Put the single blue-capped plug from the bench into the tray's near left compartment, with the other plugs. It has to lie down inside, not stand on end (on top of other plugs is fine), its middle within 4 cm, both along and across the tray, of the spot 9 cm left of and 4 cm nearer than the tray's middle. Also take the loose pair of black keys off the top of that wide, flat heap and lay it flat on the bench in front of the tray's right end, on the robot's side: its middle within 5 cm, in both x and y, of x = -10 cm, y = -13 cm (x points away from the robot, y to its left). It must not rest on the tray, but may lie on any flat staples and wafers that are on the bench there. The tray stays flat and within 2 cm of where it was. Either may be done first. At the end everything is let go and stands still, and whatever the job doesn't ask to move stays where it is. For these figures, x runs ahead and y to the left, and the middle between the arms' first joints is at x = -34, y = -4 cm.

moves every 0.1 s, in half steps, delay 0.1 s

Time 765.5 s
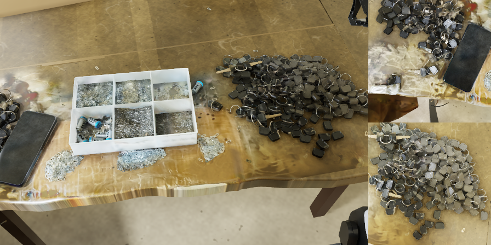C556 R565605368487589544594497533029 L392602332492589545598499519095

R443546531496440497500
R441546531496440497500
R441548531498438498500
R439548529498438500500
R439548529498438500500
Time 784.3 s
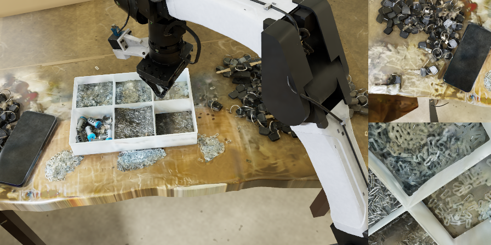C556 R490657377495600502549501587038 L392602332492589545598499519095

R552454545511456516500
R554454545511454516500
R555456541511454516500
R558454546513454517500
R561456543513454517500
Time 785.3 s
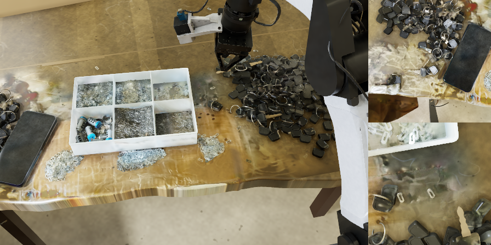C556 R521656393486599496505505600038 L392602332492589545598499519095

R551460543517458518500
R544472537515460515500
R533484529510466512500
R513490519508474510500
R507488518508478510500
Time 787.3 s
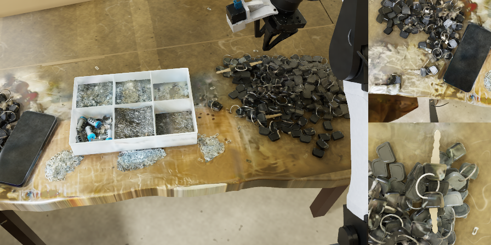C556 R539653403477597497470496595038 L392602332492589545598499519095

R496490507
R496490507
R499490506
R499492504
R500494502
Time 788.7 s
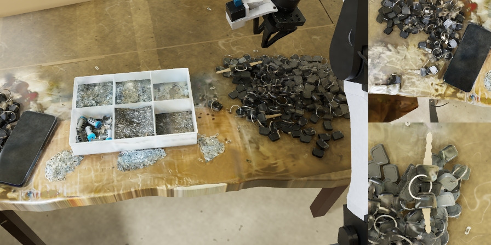C556 R539651404476597500470493595038 L392602332492589545598499519095

hold
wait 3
R496524497
R491546496496502501500
R488566498
R483570505500504502500
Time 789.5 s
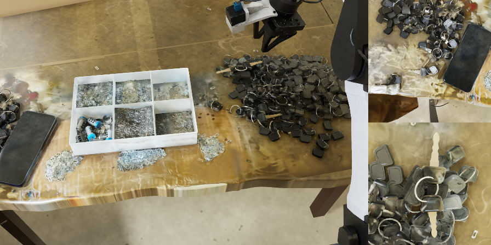C556 R539655403476597497470495595038 L392602332492589545598499519095

R482554509
R477544512504504503500
R477538514505504503500
R480540510
R482532507
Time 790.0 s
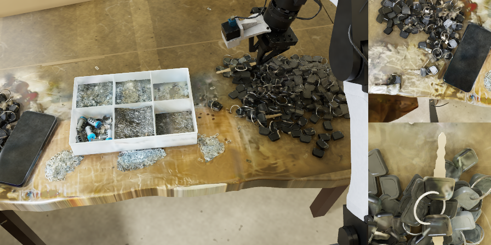C556 R538664402476597497472495596038 L392602332492589545598499519095

R484528507
R485528505
R485532501
R484530501
R484530501498500502500
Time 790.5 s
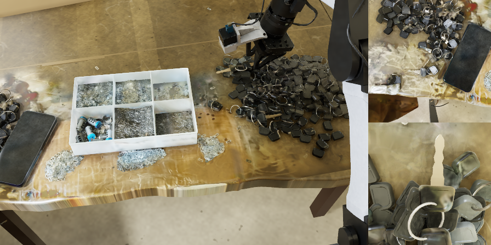C556 R537667403476597499472494596038 L392602332492589545598499519095

R484532501
R486530499
R488530498
R491530496494500501500
R491530494494500501500
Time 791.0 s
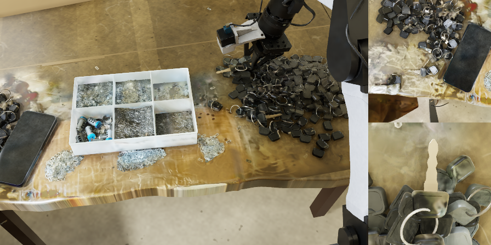C556 R536668404475597501472492596038 L392602332492589545598499519095

R491530494494500501500
R495526495494500501488
R498516498496500501488
R500506500498500500494
hold
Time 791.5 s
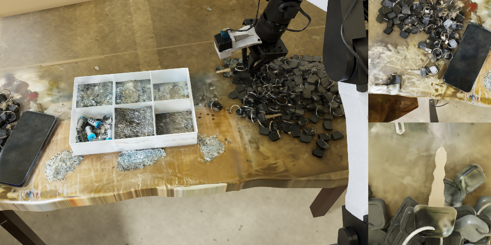C556 R534671403475597498472495596027 L392602332492589545598499519095

hold
hold
R500500502500500500473
R502500502500500500473
R502500502500500500477
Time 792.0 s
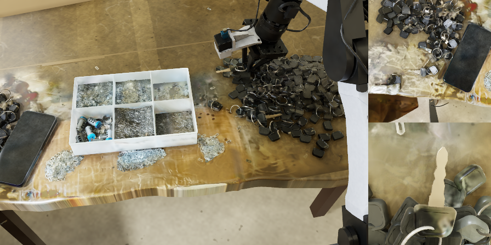C556 R534671403475597498472495596024 L392602332492589545598499519095

R502500502500500500477
R502500502500500500477
hold
hold
hold
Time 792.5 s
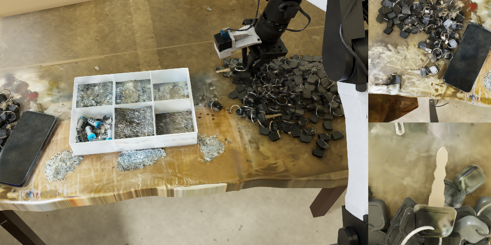C556 R534671403475597497472495596024 L392602332492589545598499519095

hold
R503478495
R505458487
R499428465500504498490
R495400444500510498490
R483396423502512498490
R470406413505510497490
R466430412505510497490
R466456416505508497490
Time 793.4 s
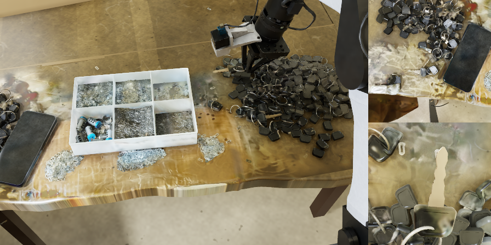C556 R531661392475597497475497597023 L392602332492589545598499519095

R468468422507510495490
R467470428509508496490
R465468432513508498490
R465468432513506498490
R467470432512506500490
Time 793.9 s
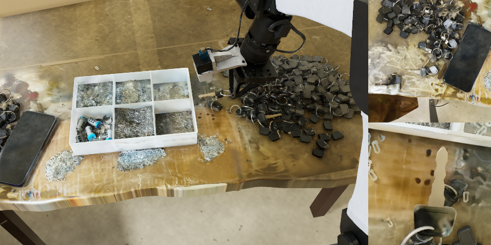C556 R523659374477597495477500597023 L392602332492589545598499519095

R464472434512506500490
R465474432512504500490
R465476432512504500490
R465480432512502502490
R465484432512502502490
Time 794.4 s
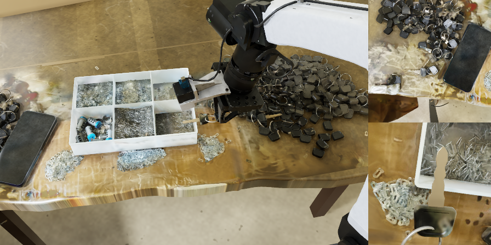C556 R514659358478597495475499597023 L392602332492589545598499519095

R466488434512502502490
R470508443511504504490
R476526457511508504490
R482534470511510504490
R484518489513508507490
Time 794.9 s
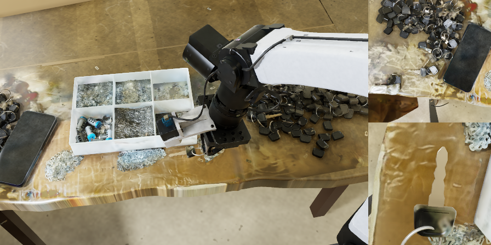C556 R508664343479598494473500596023 L392602332492589545598499519095

R487512506515506507490
R489512514515504507490
R494518511513504507490
R496520507509502504490
R497518505508500502490
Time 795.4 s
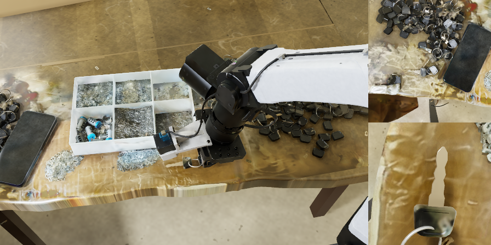C556 R507670342477597497476497597023 L392602332492589545598499519095

R497510505508500502490
R497508505508500502490
R499510504508500502490
R502514502508500502490
R502516502506500499490
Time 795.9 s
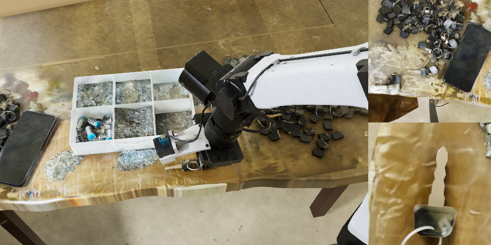C556 R506673342476597498476496597023 L392602332492589545598499519095

R502508502506500499490
R499502504508500502490
R499500504508500502490
R501500504506500501490
R501500504506500501490
R501500504506500501490
R501500504506500501490
R501500504506500501490
R501500504506500499490
R501500504506500501517
R501500504506500501517
R501500504506500501515
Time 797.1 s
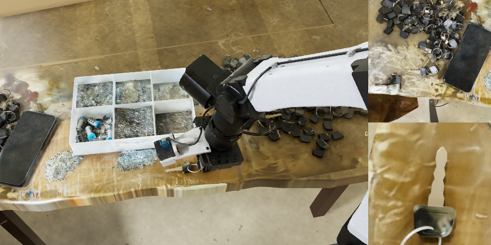C556 R506674342476597499476495597031 L392602332492589545598499519095

R507502495
R507504493
R507504493
R507490493
R507478493
R509452494
R509424496
R510392500
R512372502
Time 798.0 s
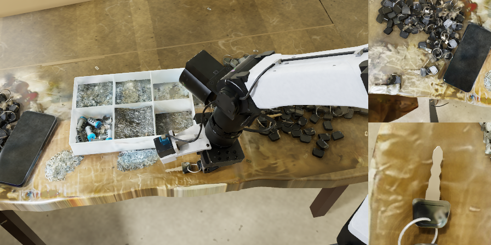C556 R506670342476597499476495597039 L392602332492589545598499519095

R519382498
R526396491
R527432489
R524458491
R518474493
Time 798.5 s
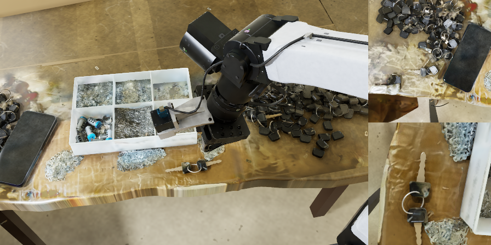C556 R506653343475597500476493597039 L392602332492589545598499519095

R513476496
R508476502
R505476505505500503500
R501482506
R499492504
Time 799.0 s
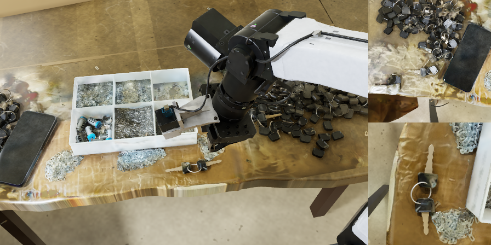C556 R508650342476597500476494597039 L392602332492589545598499519095

hold
hold
hold
hold
hold
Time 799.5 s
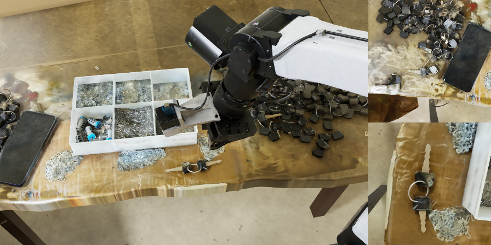C556 R508650342475597501476493597039 L392602332492589545598499519095

hold
hold
hold
hold
hold
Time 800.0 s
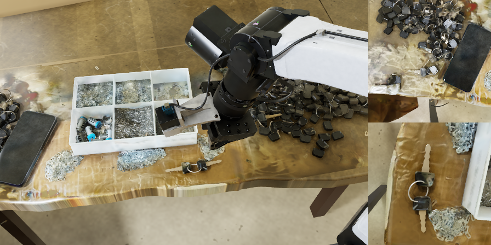C556 R508650342475597501476493597039 L392602332492589545598499519095

hold
hold
hold
hold
hold
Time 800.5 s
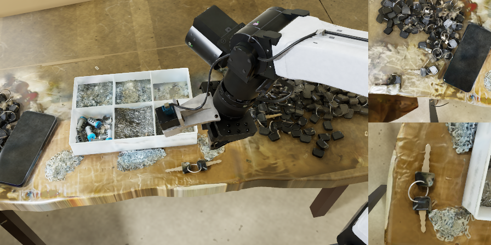C556 R508650342475597501476493597039 L392602332492589545598499519095

done
